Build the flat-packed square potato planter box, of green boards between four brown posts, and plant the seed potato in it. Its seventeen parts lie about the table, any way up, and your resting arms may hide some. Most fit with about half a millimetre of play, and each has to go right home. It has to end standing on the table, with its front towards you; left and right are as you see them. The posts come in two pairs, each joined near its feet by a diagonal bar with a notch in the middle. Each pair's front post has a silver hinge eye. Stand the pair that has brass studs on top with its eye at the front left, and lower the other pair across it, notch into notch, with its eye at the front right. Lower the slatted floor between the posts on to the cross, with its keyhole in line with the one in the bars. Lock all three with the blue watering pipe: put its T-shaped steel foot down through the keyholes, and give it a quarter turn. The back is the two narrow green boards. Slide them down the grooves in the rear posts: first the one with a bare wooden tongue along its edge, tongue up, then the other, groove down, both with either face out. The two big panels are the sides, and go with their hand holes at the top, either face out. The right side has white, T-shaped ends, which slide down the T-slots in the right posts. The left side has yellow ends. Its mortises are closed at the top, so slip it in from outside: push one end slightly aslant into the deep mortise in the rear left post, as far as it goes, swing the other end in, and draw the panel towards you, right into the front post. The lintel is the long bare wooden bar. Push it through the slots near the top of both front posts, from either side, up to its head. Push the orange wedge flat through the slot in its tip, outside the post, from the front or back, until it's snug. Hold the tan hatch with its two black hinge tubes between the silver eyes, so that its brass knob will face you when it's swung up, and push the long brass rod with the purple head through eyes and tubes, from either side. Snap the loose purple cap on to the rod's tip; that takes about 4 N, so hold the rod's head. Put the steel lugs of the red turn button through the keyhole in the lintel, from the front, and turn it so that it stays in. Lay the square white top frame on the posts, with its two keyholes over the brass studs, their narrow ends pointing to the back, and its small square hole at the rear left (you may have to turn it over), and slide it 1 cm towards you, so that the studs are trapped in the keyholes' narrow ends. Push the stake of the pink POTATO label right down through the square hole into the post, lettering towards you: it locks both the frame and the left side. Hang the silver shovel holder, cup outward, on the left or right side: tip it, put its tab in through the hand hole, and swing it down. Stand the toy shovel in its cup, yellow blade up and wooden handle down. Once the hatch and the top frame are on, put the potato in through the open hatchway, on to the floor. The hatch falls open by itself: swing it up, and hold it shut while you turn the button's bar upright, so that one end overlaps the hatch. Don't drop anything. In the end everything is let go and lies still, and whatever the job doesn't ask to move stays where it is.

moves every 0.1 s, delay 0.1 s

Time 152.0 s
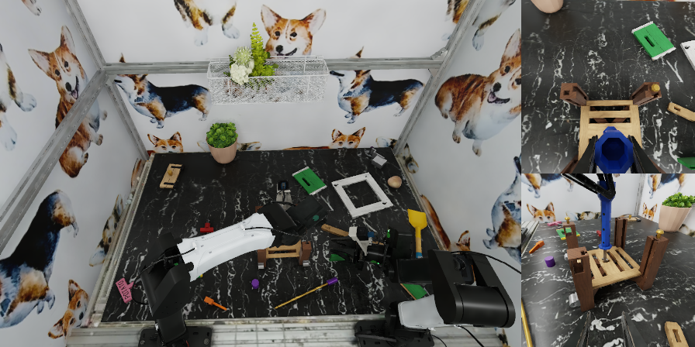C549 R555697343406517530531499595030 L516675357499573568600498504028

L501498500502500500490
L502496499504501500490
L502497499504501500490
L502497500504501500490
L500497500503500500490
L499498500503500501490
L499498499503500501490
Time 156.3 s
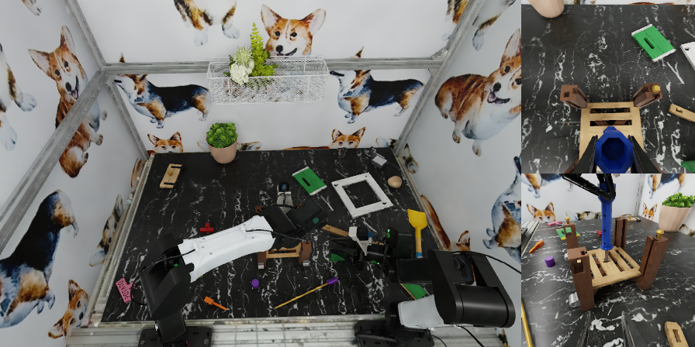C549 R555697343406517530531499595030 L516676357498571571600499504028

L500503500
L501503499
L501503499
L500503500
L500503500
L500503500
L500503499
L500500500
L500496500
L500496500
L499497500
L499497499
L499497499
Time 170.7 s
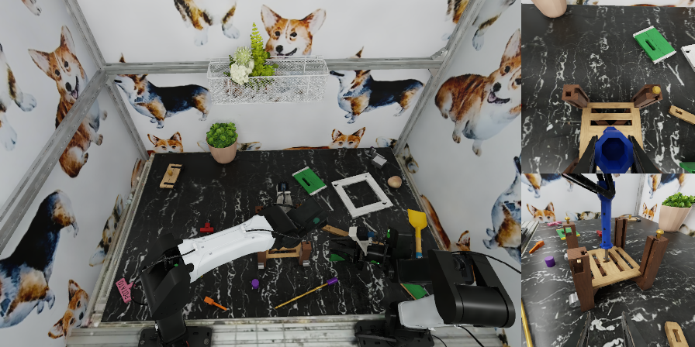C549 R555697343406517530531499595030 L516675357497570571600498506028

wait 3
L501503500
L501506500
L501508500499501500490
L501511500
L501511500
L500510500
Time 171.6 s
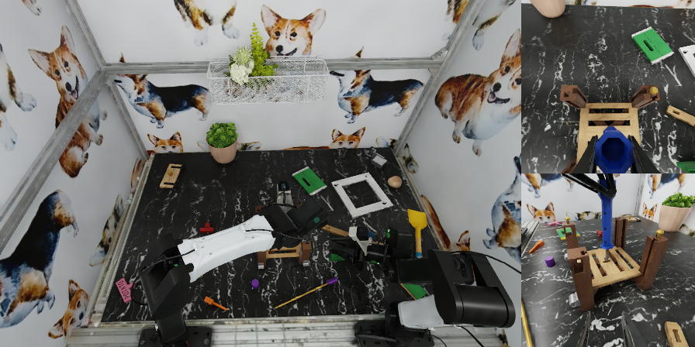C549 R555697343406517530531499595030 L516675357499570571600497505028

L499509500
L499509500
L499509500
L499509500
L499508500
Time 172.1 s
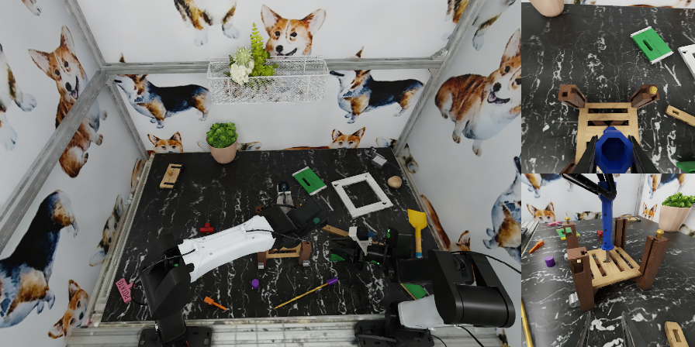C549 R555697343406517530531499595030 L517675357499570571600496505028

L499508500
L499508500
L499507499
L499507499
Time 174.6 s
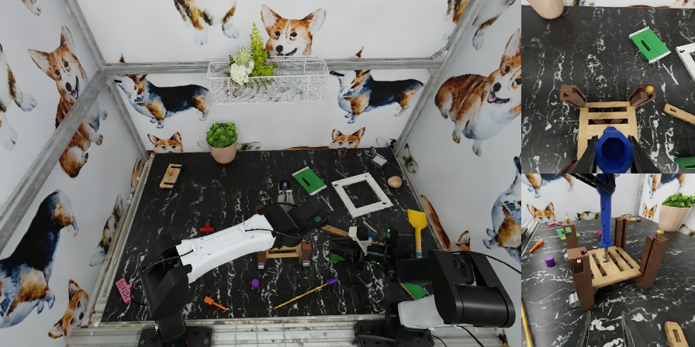C549 R555697343406517530531499595030 L517673356499571571600497504028

hold
R500485499 L500479501499501496490
R499469498 L500458500497502493490
R497450498499500501500 L501440496495503488490
R494442499496499502500 L498434493493505486490
R489445496489499504505 L493444485491507485490
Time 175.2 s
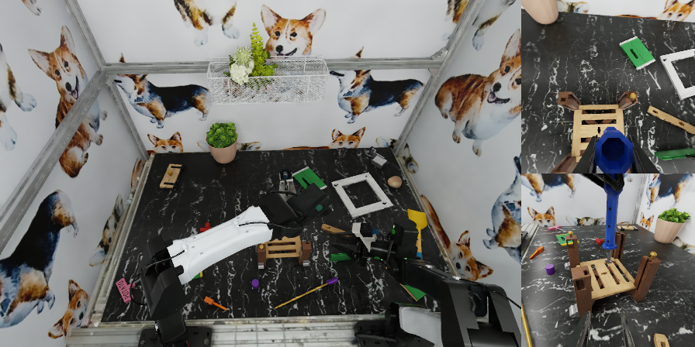C549 R555685343406515532530491595030 L520660357507571570599488502028

R484449493484498506505 L491453480489508484490
R474463491480498509505 L493470477489510483490
R469474492480498511500 L497482478490511482490
R475485497483500510500 L500493482493509485490
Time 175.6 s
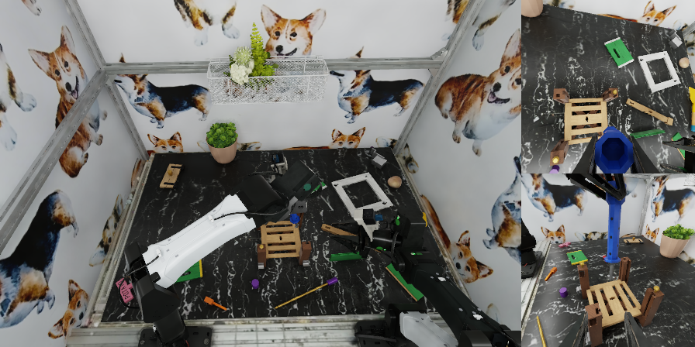C549 R548669340404512525525501597035 L518647353522574563596472499028

R488491503490503507500 L507505486494510483490
R497493507495504504500 L514509490495511481490
R500495507498504502500 L514506494497509483490
R499497505 L517498498500509483490
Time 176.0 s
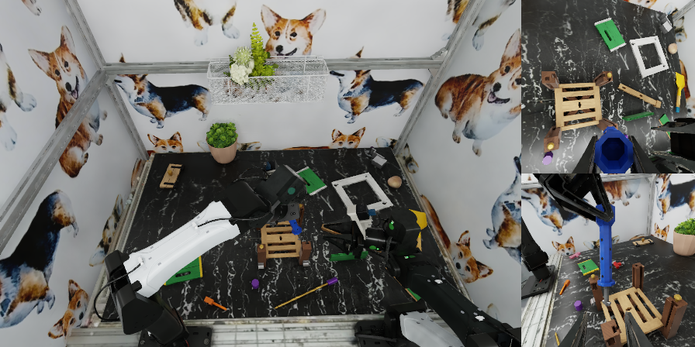C549 R544667339403509523524513596036 L517652349534577554592462496028

R499498504 L519493501502508483490
R499498503 L516494501503507485490
R500498502 L513494502503506487490
L512492502503506488490
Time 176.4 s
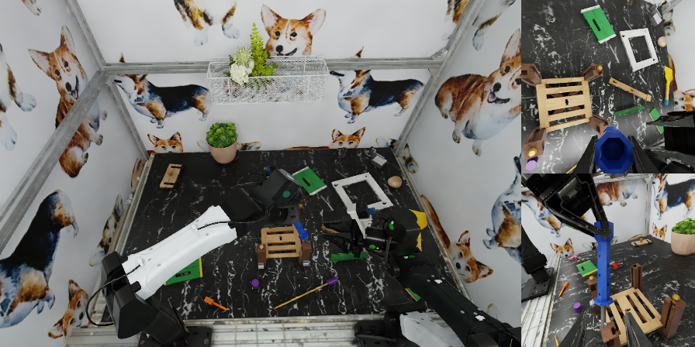C549 R543667340404508525526514596036 L521655348544575549588453493028

L511491502503506488490
L510491502503505489490
L510492501503505489490
L508490501504504490490
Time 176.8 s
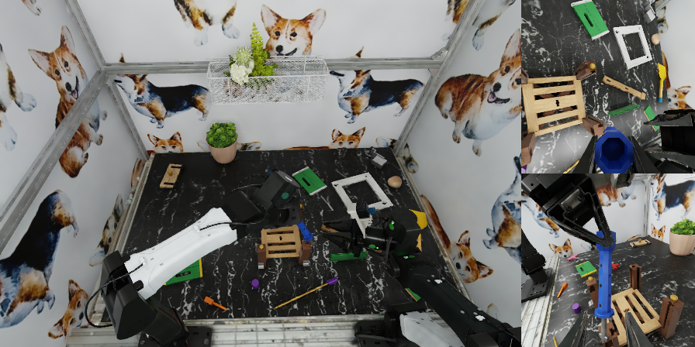C549 R544666340404508526527514595036 L523658348549573547585448491028

L505488501504504492490
L503485501504503493490
L502484501504502493490
L502485501504502494490
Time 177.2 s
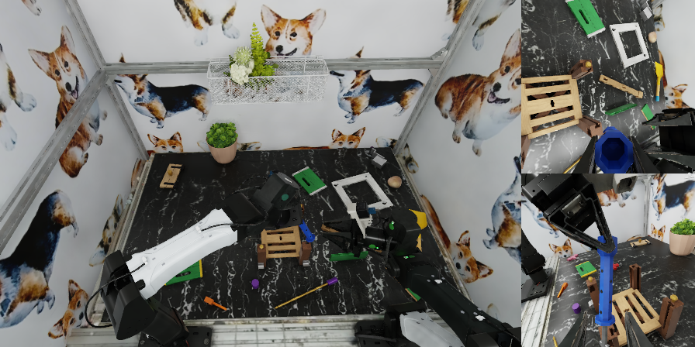C549 R544666340404508526527514595036 L525659348552572546584446490028

L501485501504502494490
L501487501504502495490
L501492501502502497490
L501499500
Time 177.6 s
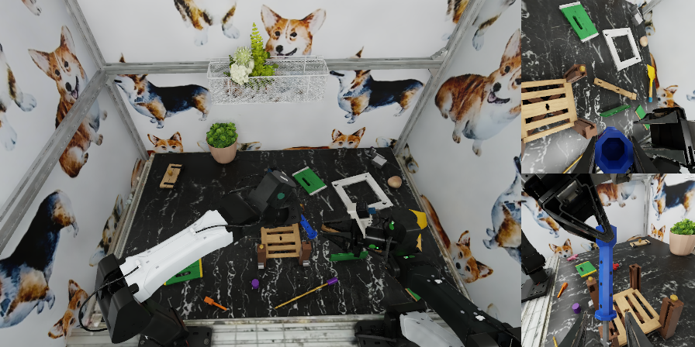C549 R544666340404508526527514595036 L525655349556568548581443487028

L501503500
L501503500
L500503500
L500503500
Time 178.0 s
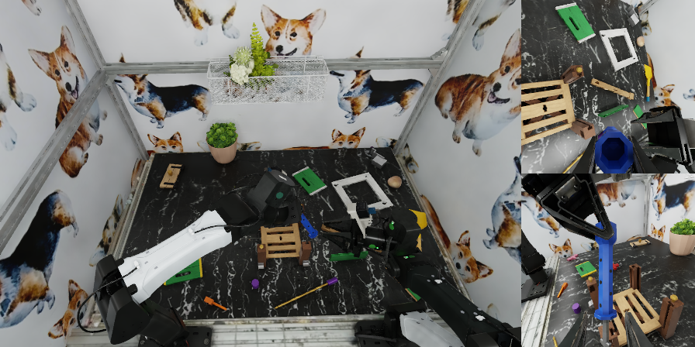C549 R544666340404508526527514595036 L525654349557567548580442486028

L500502500
L500502500
L500502500
L500502500
L500502500
R490500502 L500502500
R482500505 L500502500
R484500506 L500502500
R486497511 L500502501
R487493513503503501500 L500502501
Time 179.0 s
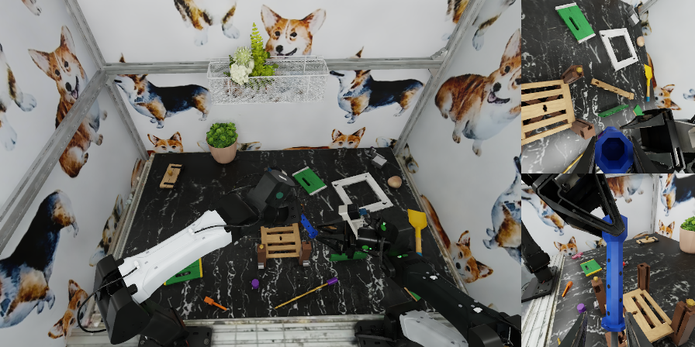C549 R539668339403510522523516596036 L525654349557567548580442486028

R488492512503503501500
R489490513503503502500
R491489512504504502500
R490489511504503502500
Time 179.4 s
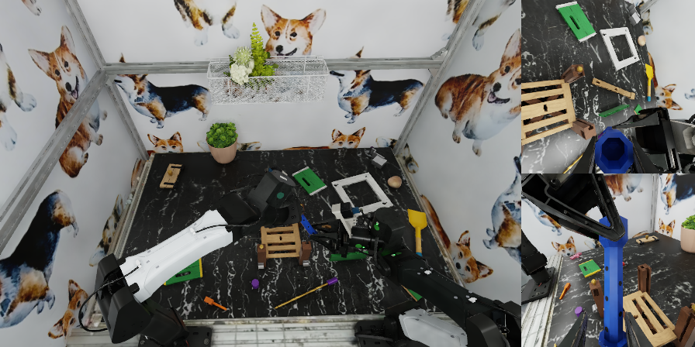C549 R535669340403511522523517596036 L525655349557568547581442486028

R491490510504503502500
R492489511504503502500
R492490511504503502500
R492490510503503502500
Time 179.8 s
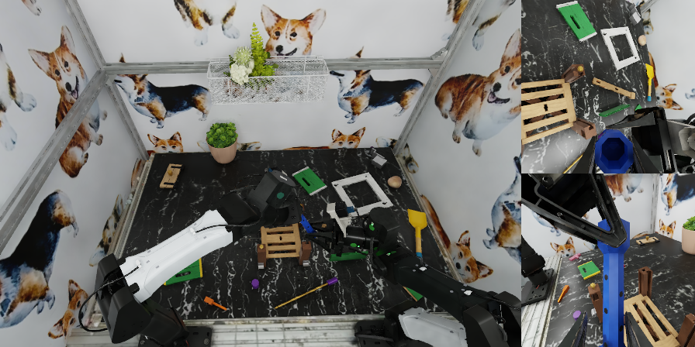C549 R532670341403510522524517596036 L525655349556568547581443486028

R495490509503502502500
R497489508503502502500
R499489508503502501500
R499490507503502501500
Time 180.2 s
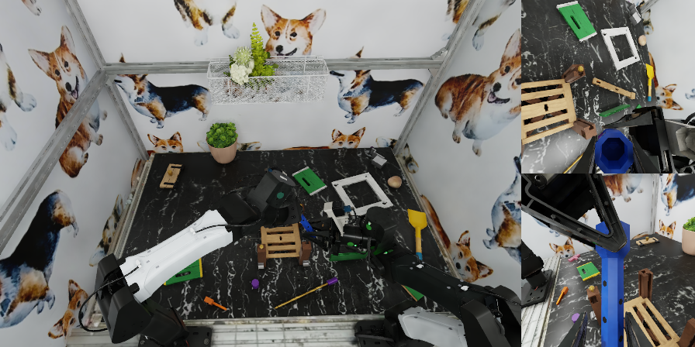C549 R530669342403510523524516596036 L525655349556568547581443486028

R499491506503502501500
R500493506502502501500
R500494505
R500495503
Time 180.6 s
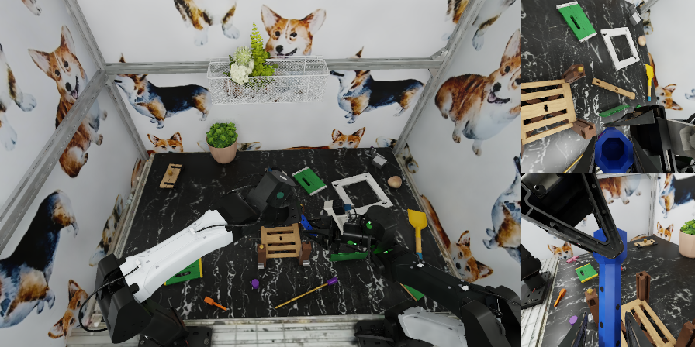C549 R530668343403509524525515596036 L525655349556568547581442486028

R500498502
hold
hold
R500500500500500500464
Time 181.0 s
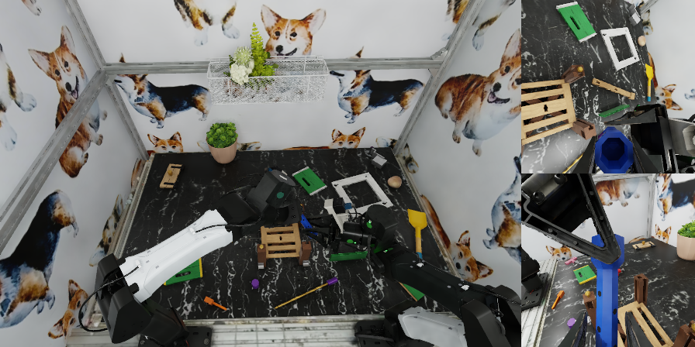C549 R530667344403509525526514596036 L525655349557568547581442486028

R500500500500500500464
R500500500500500500483
R500500500500500500484
R500500499500500500484
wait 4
L500500500500499500514
L500501500500499500513
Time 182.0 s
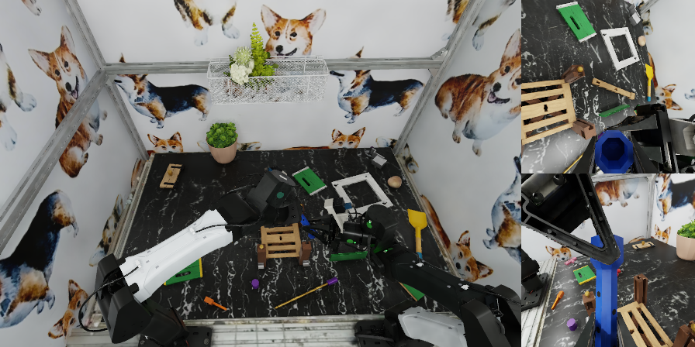C549 R530667344404509525526514596018 L525655349557568547581442486028

L495495495500499500512
L490489491
L482479483
L475469477
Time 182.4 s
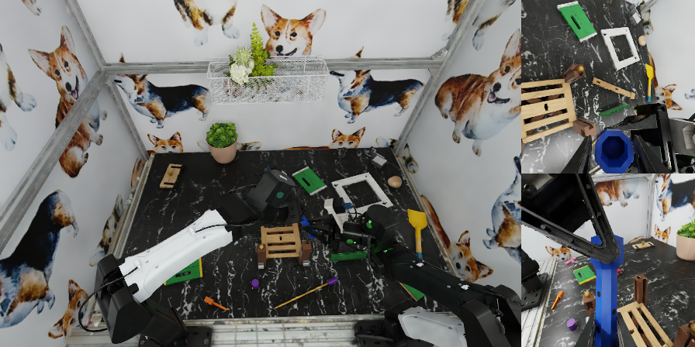C549 R530667344404509525526514596018 L524654348556568547581443487040

L478474480
L485485485
L492501491
L496509493498501503500
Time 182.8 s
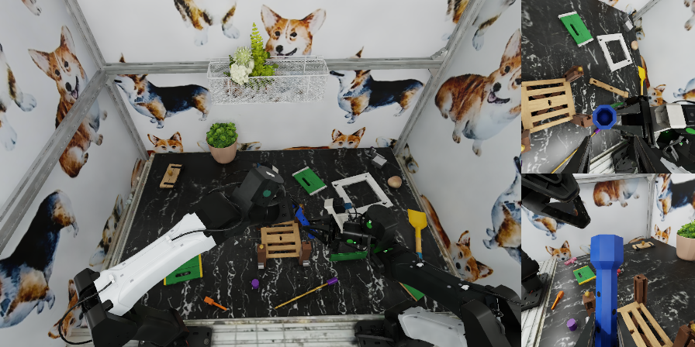C549 R530667344404509525526514596018 L519645344558565549579440486040

L497507495498501503500
L498507495
L498506495
L498505497
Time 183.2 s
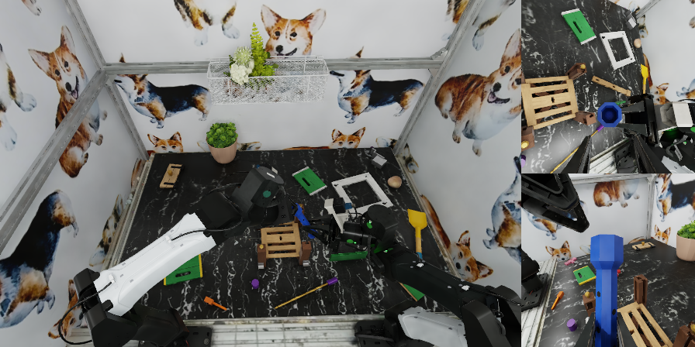C549 R530667344404508525526514596018 L518646344557567548580442486040

L499503498
L499503499
L499502499
hold
